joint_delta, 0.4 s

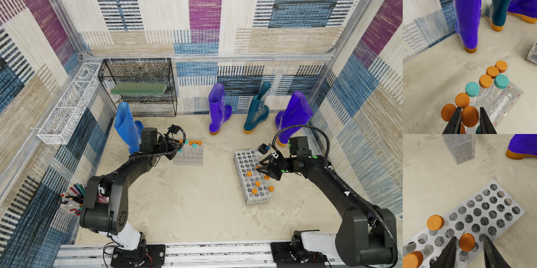R joints 2 74 51 -36 -36 -48, 300 -194 141, 37 61 -71, 86 -51 1, 33. L joints -8 92 54 3 30 23, 427 163 144, 63 -59 -51, -71 -71 -4, 20. Camera -114 60 889, 62 0 -78, -2 -100 -1

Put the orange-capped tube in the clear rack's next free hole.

R505501490510497505501 L496503491520493495499
